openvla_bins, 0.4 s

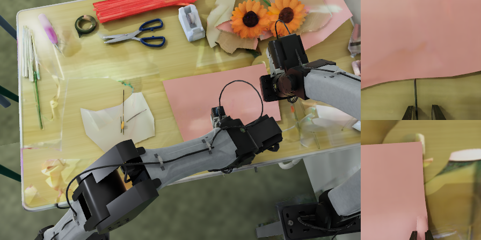R 252 -85 914, 1 -1 100, 99 -17 -2, 8. L 106 93 859, -1 17 99, 98 -18 4, 19. Camera 852, -2 -36 -93

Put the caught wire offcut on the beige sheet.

128 128 128 128 128 128 6 129 126 123 129 130 128 40
